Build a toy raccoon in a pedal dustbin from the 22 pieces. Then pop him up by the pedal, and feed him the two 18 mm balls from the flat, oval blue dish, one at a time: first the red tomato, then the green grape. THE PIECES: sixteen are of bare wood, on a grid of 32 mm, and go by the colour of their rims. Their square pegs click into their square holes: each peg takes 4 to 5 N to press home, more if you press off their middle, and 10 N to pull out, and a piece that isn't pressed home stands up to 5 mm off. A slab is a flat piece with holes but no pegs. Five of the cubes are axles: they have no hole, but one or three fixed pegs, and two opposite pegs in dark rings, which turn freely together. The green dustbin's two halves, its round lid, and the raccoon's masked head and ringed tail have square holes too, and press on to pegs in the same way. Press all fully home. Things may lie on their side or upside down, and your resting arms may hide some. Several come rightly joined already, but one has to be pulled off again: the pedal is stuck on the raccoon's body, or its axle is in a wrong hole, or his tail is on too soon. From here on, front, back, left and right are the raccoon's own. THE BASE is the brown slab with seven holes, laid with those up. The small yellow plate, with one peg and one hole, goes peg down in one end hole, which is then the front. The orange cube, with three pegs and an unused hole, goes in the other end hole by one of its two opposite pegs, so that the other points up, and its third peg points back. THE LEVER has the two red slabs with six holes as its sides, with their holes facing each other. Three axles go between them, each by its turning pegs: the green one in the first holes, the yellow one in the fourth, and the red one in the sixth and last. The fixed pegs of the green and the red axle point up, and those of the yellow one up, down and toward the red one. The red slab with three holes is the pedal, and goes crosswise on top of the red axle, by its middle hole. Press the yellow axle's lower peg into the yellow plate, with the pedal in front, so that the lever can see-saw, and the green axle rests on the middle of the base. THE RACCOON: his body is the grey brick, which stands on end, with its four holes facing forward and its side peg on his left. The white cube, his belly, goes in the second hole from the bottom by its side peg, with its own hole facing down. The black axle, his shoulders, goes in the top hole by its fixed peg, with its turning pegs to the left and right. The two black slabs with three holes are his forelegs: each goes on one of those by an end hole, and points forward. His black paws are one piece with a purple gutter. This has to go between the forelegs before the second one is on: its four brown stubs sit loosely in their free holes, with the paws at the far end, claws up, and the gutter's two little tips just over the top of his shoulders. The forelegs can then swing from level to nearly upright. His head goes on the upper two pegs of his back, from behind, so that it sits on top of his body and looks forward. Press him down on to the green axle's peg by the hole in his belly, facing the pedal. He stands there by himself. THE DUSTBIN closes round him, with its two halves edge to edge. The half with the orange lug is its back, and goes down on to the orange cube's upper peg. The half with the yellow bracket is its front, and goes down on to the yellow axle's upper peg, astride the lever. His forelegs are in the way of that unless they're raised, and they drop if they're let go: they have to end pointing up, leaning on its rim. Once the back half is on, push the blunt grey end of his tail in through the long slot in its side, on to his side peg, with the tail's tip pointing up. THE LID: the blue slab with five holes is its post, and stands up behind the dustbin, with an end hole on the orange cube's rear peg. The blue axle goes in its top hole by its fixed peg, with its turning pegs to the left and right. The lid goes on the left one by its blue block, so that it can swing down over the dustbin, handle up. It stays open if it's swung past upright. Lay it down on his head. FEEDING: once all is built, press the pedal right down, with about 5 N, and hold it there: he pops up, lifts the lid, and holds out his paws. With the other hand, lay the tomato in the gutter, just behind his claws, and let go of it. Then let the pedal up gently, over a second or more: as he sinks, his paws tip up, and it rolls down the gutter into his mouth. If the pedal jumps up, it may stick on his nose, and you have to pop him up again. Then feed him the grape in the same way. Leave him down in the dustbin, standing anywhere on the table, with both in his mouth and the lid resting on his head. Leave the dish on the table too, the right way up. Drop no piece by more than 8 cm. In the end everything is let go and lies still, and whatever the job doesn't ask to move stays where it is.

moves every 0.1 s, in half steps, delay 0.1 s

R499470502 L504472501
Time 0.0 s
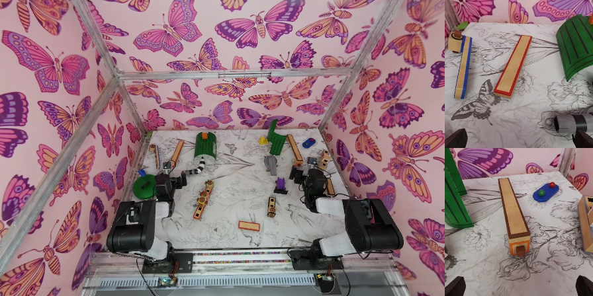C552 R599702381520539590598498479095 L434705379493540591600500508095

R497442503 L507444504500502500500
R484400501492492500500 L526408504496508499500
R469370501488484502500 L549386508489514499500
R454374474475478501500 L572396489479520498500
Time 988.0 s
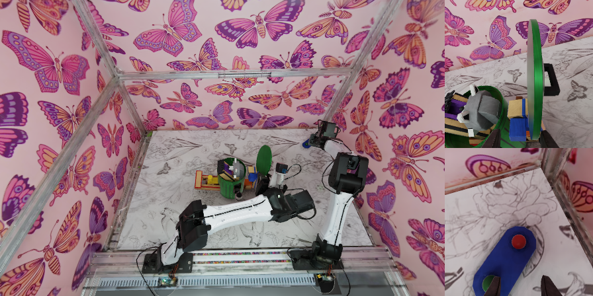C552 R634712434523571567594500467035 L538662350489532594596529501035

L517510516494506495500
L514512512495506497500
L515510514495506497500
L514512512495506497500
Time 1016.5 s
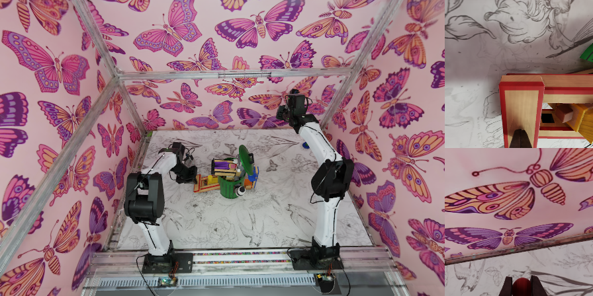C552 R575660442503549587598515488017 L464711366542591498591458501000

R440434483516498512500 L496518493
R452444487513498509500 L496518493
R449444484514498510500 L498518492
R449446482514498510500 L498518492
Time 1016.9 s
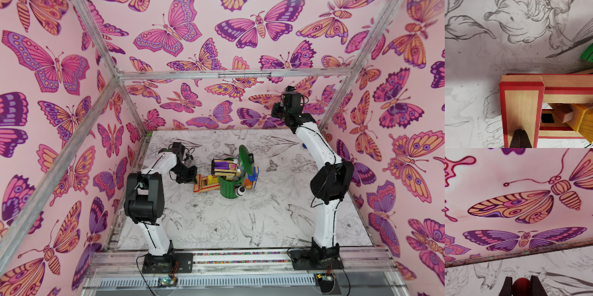C552 R567653439499545589598519491017 L464711366542591498591458501000

R441442476514498512500 L498518492
R452450481512498511500 L496518493
R450448480512498511500 L496518493
R451446477512498511500 L498518492
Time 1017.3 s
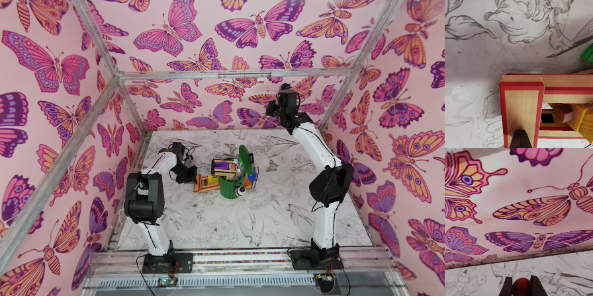C552 R557645436495540591597523496017 L464711366542591498591458501000

R443440471514498512500 L498518492
R455448476512498511500 L496518493
R454444472512496513500 L498518492
R456442472512498513500 L498518492
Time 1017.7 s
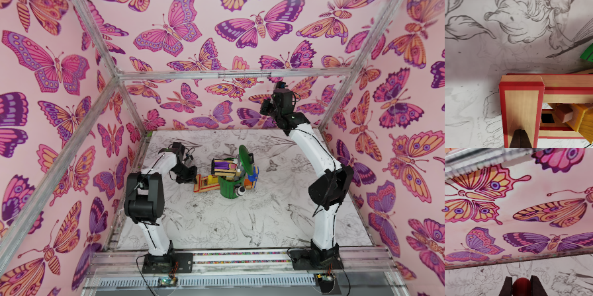C552 R548639432490536593596527500017 L464711366542591498591458501000

R448438466513496515500 L498518492
R456448472512496513500 L498518492
R457446467512496513500 L496518493
R458442467513498515500 L496518493
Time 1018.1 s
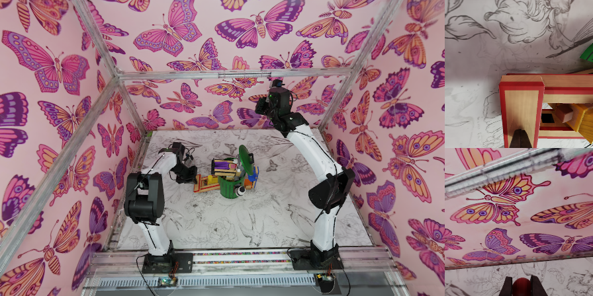C552 R541632426485532594595531504017 L464711366542591498591458501000

R450442461512496517500 L498518492
R458456471510496514500 L498518492
R458452467511496515500 L496518493
R462446464511498515500 L498518492
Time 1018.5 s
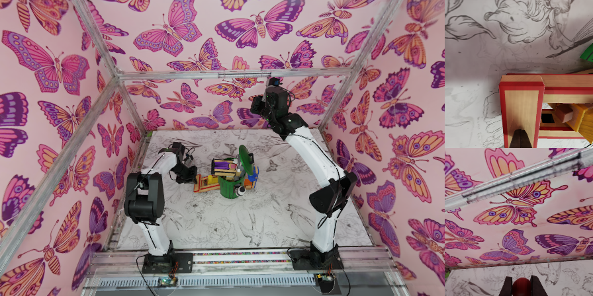C552 R533625421480527594593536509017 L464711366542591498591458501000

R452440454512496517500 L496518493
R462450466508496514500 L498518492
R465450461509496516500 L498518492
R466450458507496517500 L498518492
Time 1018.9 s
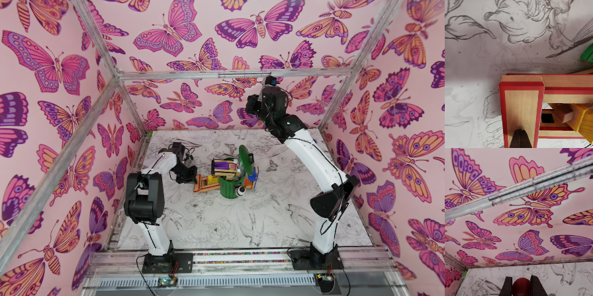C552 R526618414475522594590541514017 L464711366542591498591458501000

R459450448508494519500 L496518493
R462462459507496515500 L496518493
R462470457504496513500 L498518492
R461476453502496512500 L498518492
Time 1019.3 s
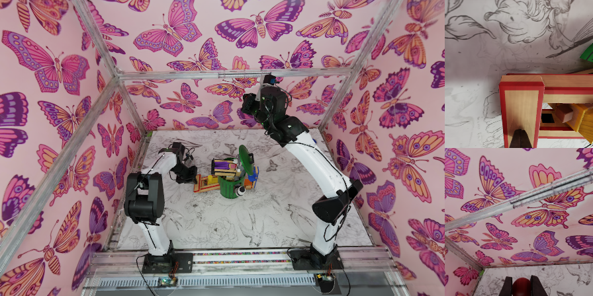C552 R520611406470517594587546519017 L464711366542591498591458501000

R451476444500494513500 L496518493
R462484457499496511500 L498518492
R464506459493498504500 L498518492
R462530459487500500500 L498518492
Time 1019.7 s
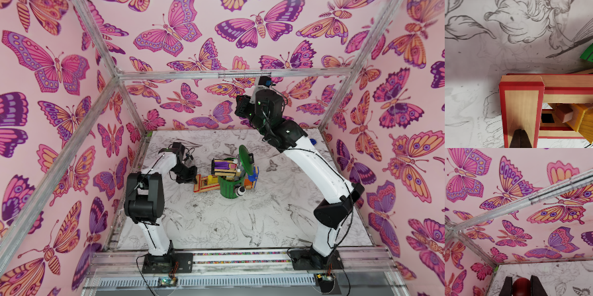C552 R513607398466514593583550523017 L464711366542591498591458501000

R451546450482500495500 L497518490
R449566449480500489500 L496518493
R457582457478504482500 L498518492
R465596467477506478500 L498518492
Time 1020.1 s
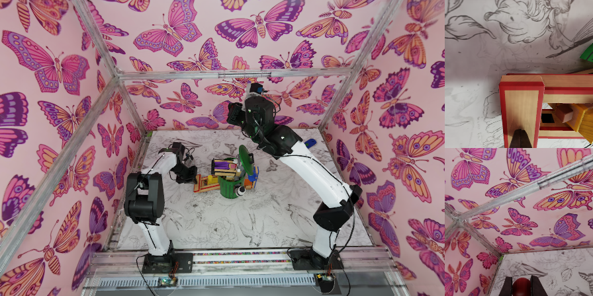C552 R506609390463519591583551523017 L464711366542591498591458501000

R480582481480508481500 L496518493
R478594482480508475500 L498518492
R475608478479508471500 L498518492
R466624471477506465500 L496518493
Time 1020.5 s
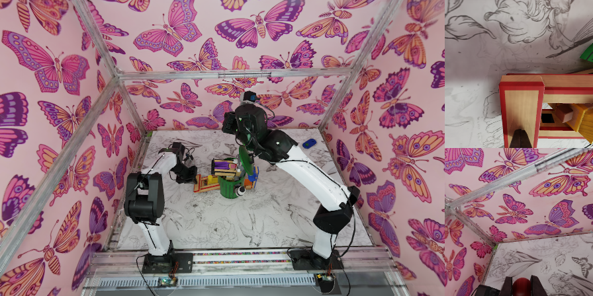C552 R502616384467528590587546518017 L464711366542591498591458501000

R469614480479506471500 L498518492
R471616480479506467500 L498518492
R475622478480508462500 L498518492
R472630471479508458500 L496518493
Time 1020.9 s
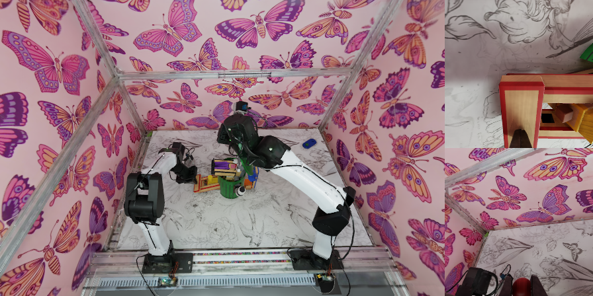C552 R499624378470537588591538515017 L464711366542591498591458501000

R471636461480506456500 L496518493
R476638457481506451500 L498518492
R486620469485506458500 L498518492
R489618472489508457500 L498518492
